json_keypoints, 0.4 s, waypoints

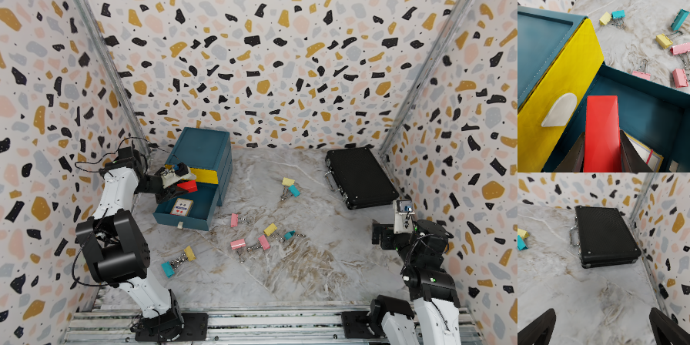R 233 -346 210, 88 -14 -46, -7 -98 16, 89. L 375 305 191, 39 -64 -66, -92 -33 -21, 27. Camera -147 76 874, 66 -3 -75, -1 -100 3
{"right": {"points": [128.3, -330.1, 265.6, 237.0, -292.7, 201.0, 229.7, -400.2, 218.9]}, "left": {"points": [328.7, 381.7, 270.3, 353.8, 297.1, 185.6, 396.8, 312.8, 195.7]}}

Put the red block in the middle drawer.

{"right": {"points": [129.0, -329.4, 266.6, 237.5, -292.6, 201.3, 229.7, -400.1, 219.3]}, "left": {"points": [343.7, 368.4, 236.9, 382.0, 288.2, 155.6, 400.3, 295.0, 160.0]}}
